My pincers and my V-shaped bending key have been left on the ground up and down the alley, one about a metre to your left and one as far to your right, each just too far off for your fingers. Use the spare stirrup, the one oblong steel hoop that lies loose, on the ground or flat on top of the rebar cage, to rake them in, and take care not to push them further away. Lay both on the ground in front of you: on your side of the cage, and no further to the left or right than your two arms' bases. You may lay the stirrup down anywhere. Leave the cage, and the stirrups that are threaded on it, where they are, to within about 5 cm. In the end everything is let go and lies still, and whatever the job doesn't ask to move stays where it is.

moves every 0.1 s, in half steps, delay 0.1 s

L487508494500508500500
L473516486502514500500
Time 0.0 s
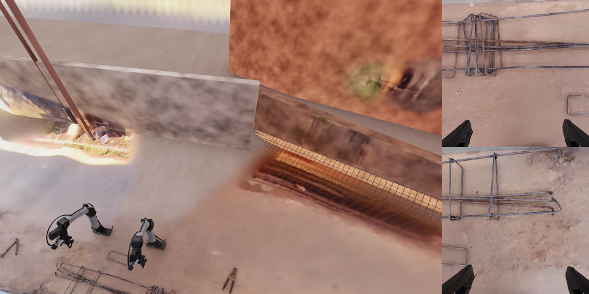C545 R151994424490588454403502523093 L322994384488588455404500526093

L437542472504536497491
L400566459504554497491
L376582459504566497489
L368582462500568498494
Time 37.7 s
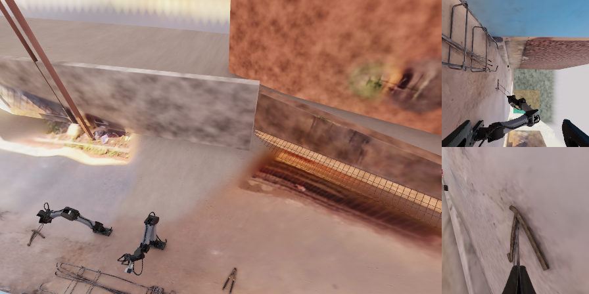C545 R029999501427568496565572525004 L274999396403501474499400499092

R462444504502504526497
R468444503502502526497
R470444503502502524497
R470446503500500524497
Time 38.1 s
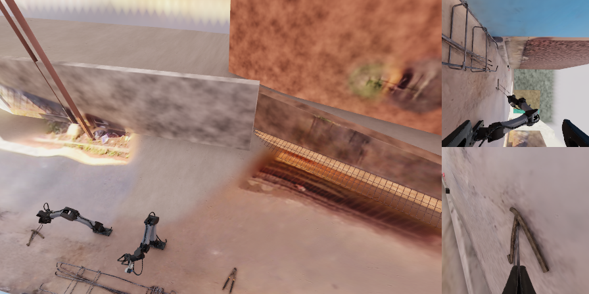C545 R028999501426567498565572525004 L274999396403501474499400499092

R472448502500500524497
R474448500500498522497
R476450500499498520497
R477454498499498520497
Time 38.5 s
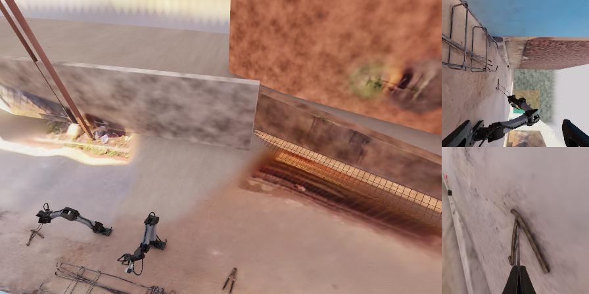C545 R027999502425566500564573525004 L274999396403501474499400499092

R479456497499498518497
R486462498498498514497
R495478497497498507497
R506496497
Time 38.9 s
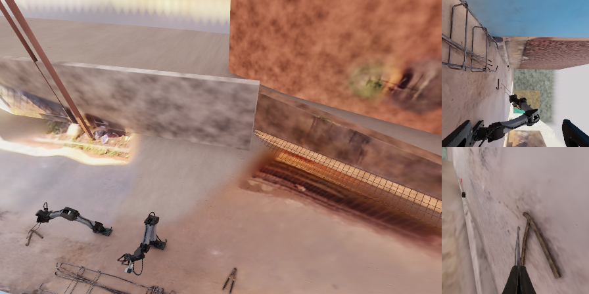C545 R023999502418558500556579525004 L274999396403501474499400499092

R512504498
R512506500
R512506500
R510506500
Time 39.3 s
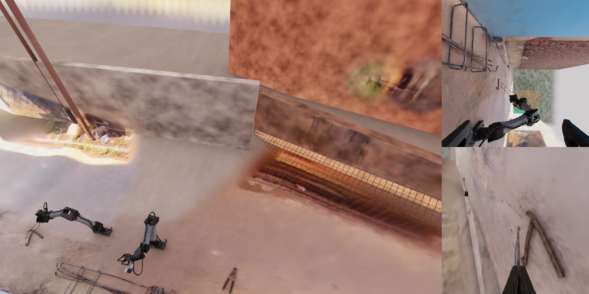C545 R023999501418557499555579525004 L274999396403501474499400499092

R510504498
R508500499
R506498499
R504496501
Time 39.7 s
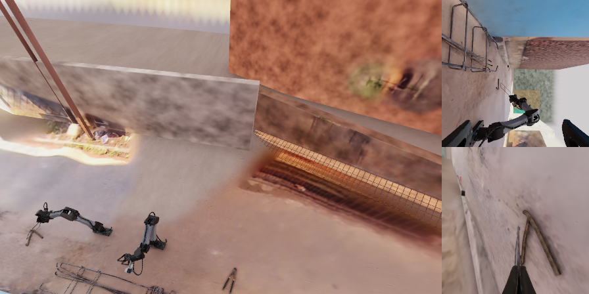C545 R024999501419559499557578525004 L274999396403501474499400499092

hold
hold
R502506500
R500508500
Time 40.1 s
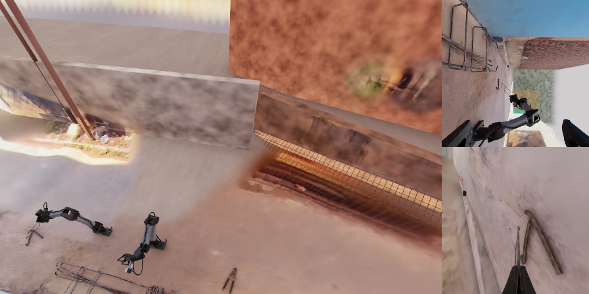C545 R024999501419559499557579525004 L274999396403501474499400499092

R500506500
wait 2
R493498497502500502497
R487494496505500505497
R477482494508502511497
R466472487511502517497
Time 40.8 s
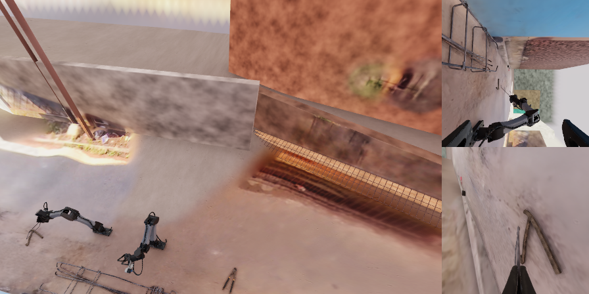C545 R024999501419559499557579525004 L274999396403501474499400499092

R455464483514502522497
R446460480514502524497
R447480486513502520497
R450510494512504512497
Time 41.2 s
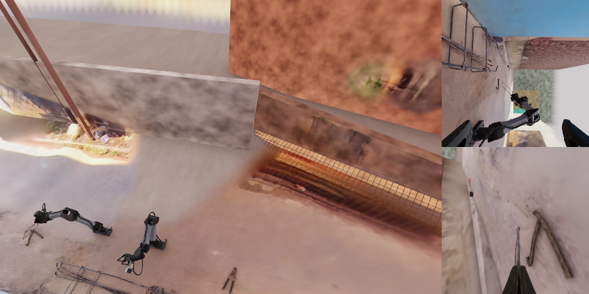C545 R021999498415552501551582528004 L274999396403501474499400499092

R462546500509504503497
R470570505507502495497
R476572504507502491497
R478568501505500493497
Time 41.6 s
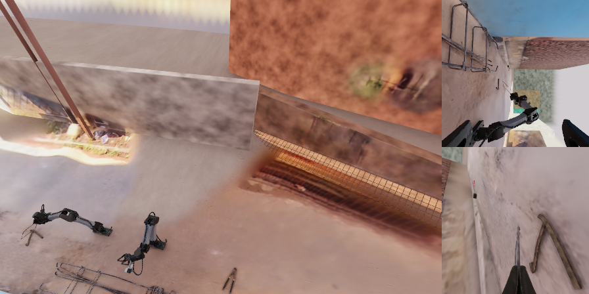C545 R018999497414551503550582529004 L274999396403501474499400499092

R478564503505500493497
R480560501505500493497
R480556501505500495497
R482542501
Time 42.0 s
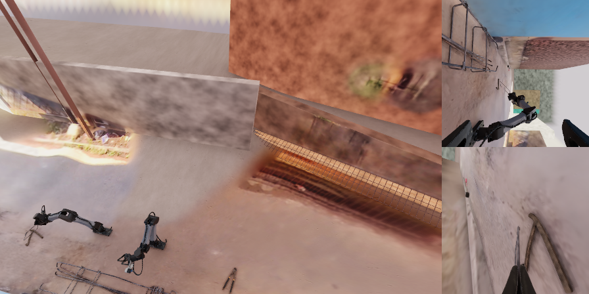C545 R017999497416555503553579529004 L274999396403501474499400499092

R482536501506500497497
R482536501
R482542501
R482544501504500497497
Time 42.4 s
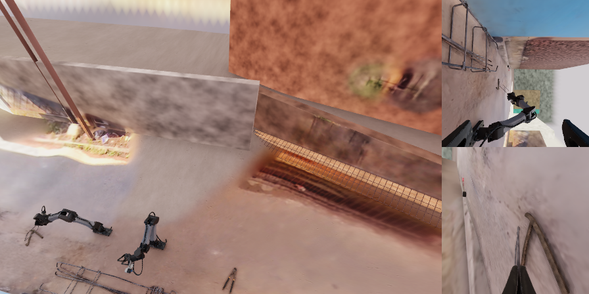C545 R017999497417556503554579529004 L274999396403501474499400499092

R484544501503500495497
R484542501
R484538501
R486538500
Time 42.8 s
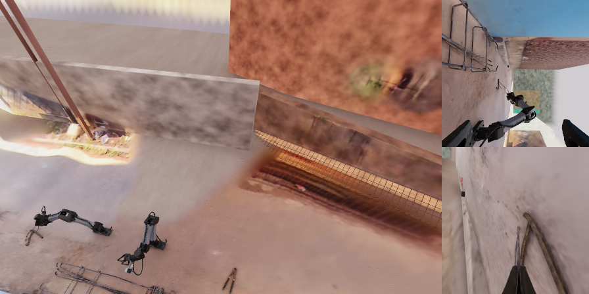C545 R017999497417556503555579529004 L274999396403501474499400499092

R486538500
R488538500503500495497
R488536502503500495497
R488538502503500495497
R490536502505500495497
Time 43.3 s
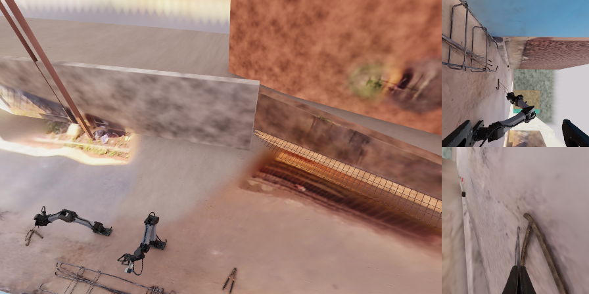C545 R016999498417556503554579529004 L274999396403501474499400499092

R498532500505500493497
R506530501505500491497
R510528500502500489497
R510528500502500489497
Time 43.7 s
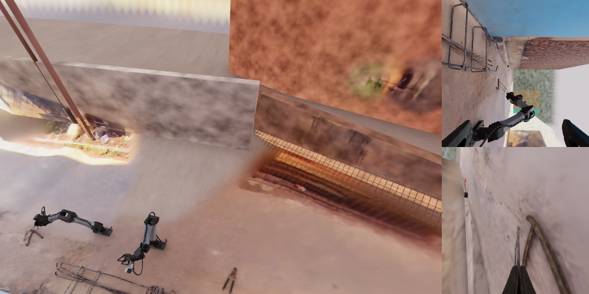C545 R014999498416554503552580530004 L274999396403501474499400499092

R510526500502500489497
R510526500502500489497
R510526500503500491497
R510526500503500491497
R510526500503500491497
R510526500501500492497
R510524500501500492497
R508522501501500492497
R508522501501500492497
R508522501501500494497
R512522502501502492497
R517520503499502492497
R527520506497502492497
R538520508496504490497
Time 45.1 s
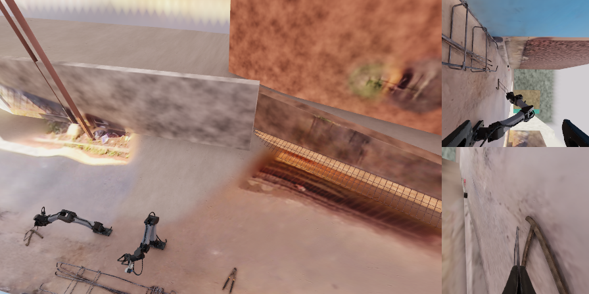C545 R014999498416554504552580530004 L274999396403501474499400499092

R551514512496504490497
R557508515496502488497
R563502516498500488497
R565500516498498490497
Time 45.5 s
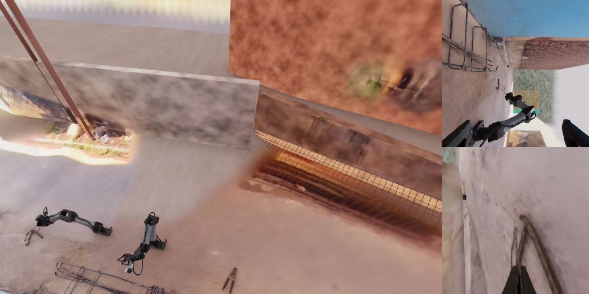C545 R018999499416554506553580529005 L274999396403501474499400499092

R570500517498498490497
R572500517498496490497
R574498517498496490497
R580498520496496490497
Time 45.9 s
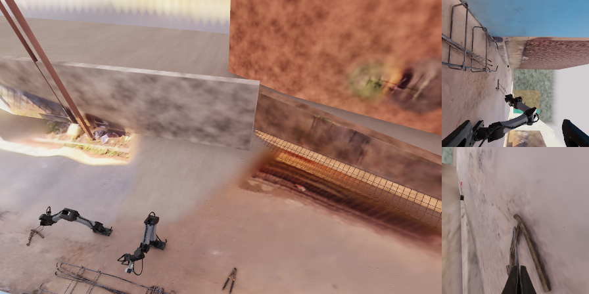C545 R027999501417555507555578529005 L274999396403501474499400499092

R584496521496496490497
R584496521494496491497
R584496521494496491497
R584496519495496493497
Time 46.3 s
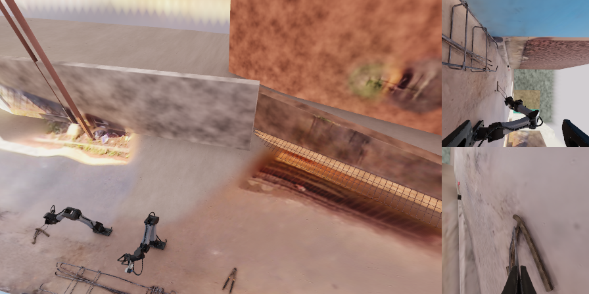C545 R037999504418557507556577530005 L274999396403501474499400499092

R586496519495498493497
R586496517497498492497
R584496517497496492497
R584494517497496492497
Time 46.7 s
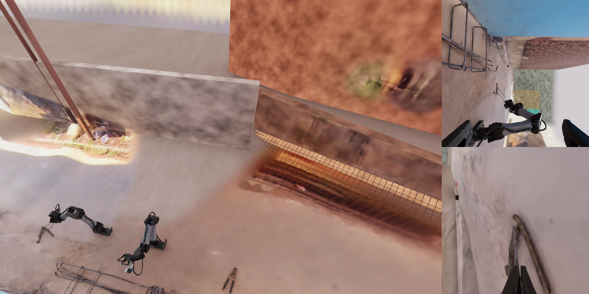C545 R049999508419558507557576530005 L274999396403501474499400499092

R584492519497496494496
R586490519497496494496
R584490519497496494496
R578490518497496494496
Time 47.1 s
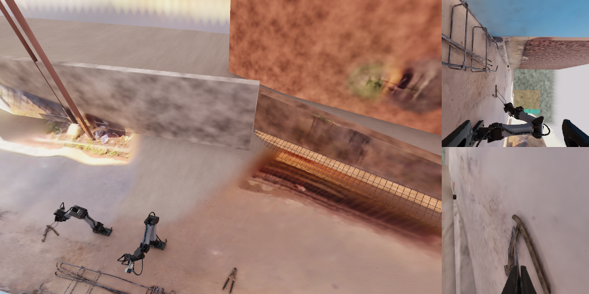C545 R060999511420559507558575530005 L274999396403501474499400499092

R561492513495498497496
R554492510
R550492508
R548494509495500497496
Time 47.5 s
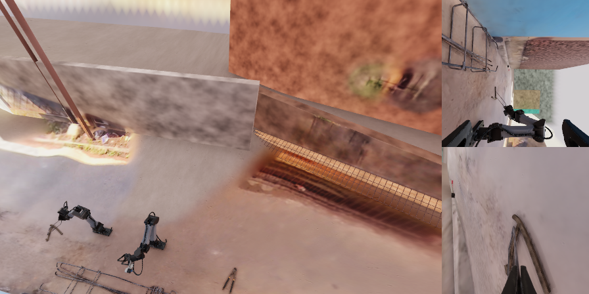C545 R068999514420560506559575531005 L274999396403501474499400499092

R544494507
R537494506
R537494506
R537494506
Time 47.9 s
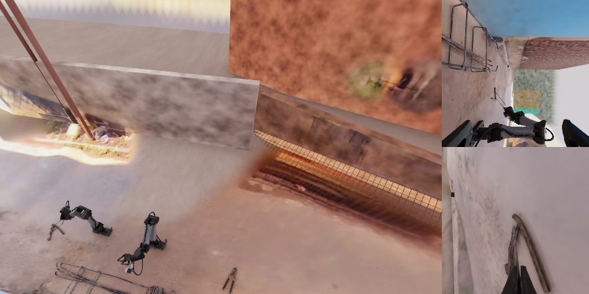C545 R072999515420560505559575531005 L274999396403501474499400499092

R537494506495502495496
R537494506495502495496
R531494505495504497496
R527496504495504497496
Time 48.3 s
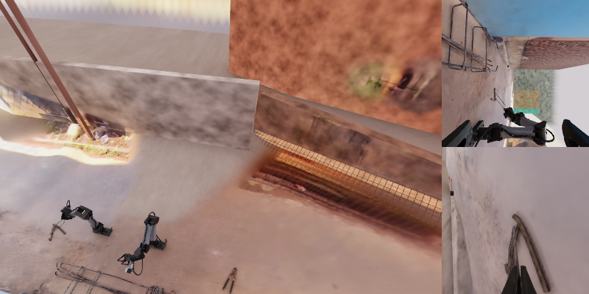C545 R074999515421561505559574532005 L274999396403501474499400499092

R523496504495504497496
R521496505495504497496
R521496505495504497496
R521496505495504497496
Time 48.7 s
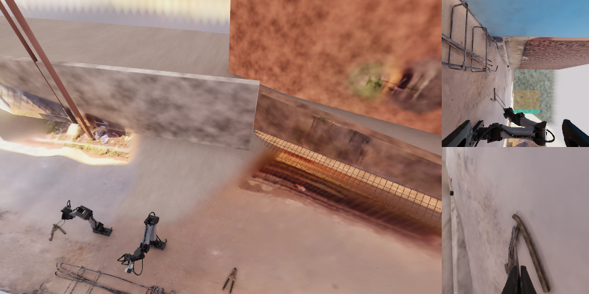C545 R075999515421561505559574532005 L274999396403501474499400499092

R517496503
R511498502
R504498501
hold
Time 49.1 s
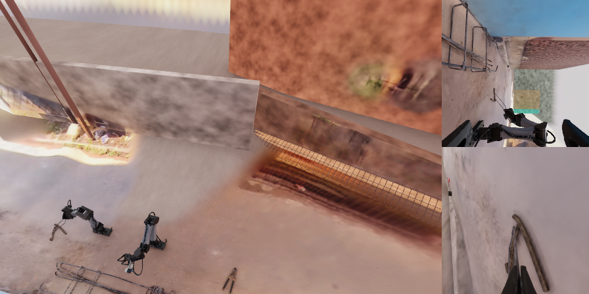C545 R077999516422562505560574531005 L274999396403501474499400499092

hold
hold
hold
R492482503501500506496
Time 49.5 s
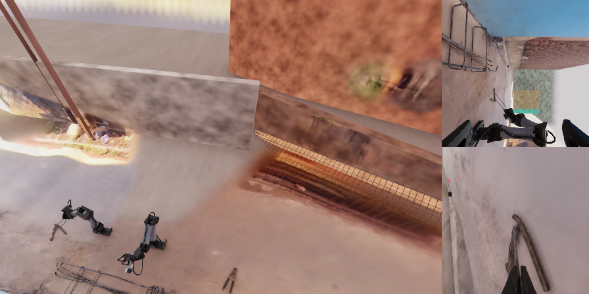C545 R077999516422562505561574530005 L274999396403501474499400499092

R486464504504500512496
R473410510508500525496
R458356515514500538496
R448304516519500554496
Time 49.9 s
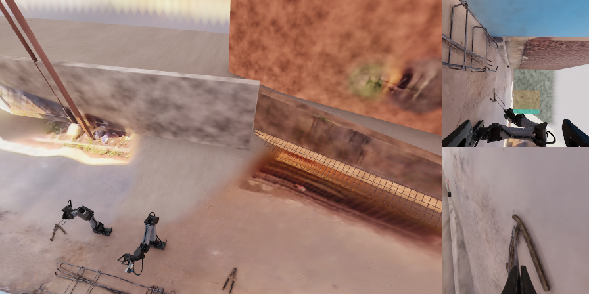C545 R078999516423563505562573529005 L274999396403501474499400499092

R438258518525498569497
R436254468515484581497
R438260413502470587497
R445292361487454583497
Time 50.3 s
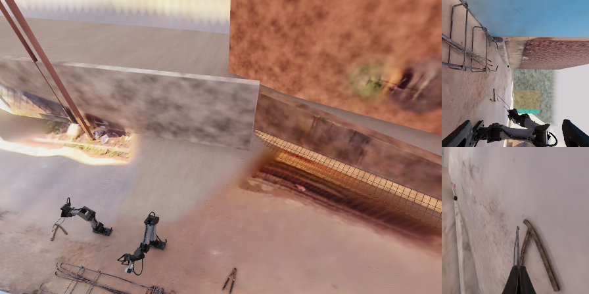C545 R078999516420559508558575531004 L274999396403501474499400499092

R452320323474442577497
R470346312464436568497
R484356310459434563497
R500352310457432560497
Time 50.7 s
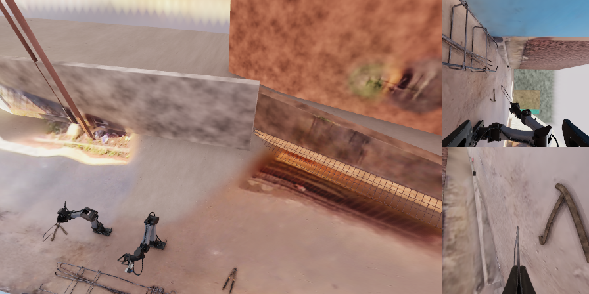C545 R077999493416551482545584530004 L274999396403501474499400499092

R512346310457432560497
R529346311455430558497
R543348315454430554497
R559352321453428550497
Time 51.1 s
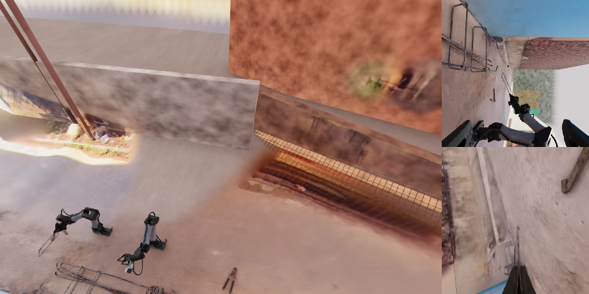C545 R084999466426545451538589524004 L274999396403501474499400499092

R572352327453428546497
R587352334453426546497
R598354341450424544497
R612356351450422544497
